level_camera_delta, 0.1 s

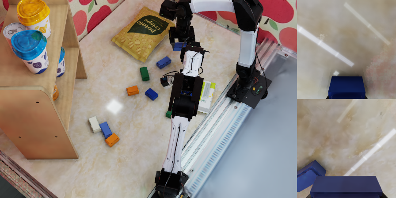R 149 1086 965, 0 100 -1, 100 0 6, 63. L 172 1152 764, 0 100 -2, -3 2 100, 31. Camera 1170, 0 85 53, 100 -1 0

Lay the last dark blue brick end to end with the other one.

R500500500500500500488 L491481497500505500488
